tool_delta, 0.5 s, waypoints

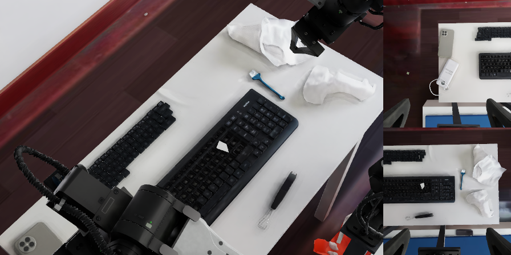R 220 856 764, -33 90 28, 65 0 76, 94. L -142 849 350, -37 88 30, 65 2 76, 94. Camera 1204, 0 84 54, 100 0 0

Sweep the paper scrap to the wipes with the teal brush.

R495511550500500500489
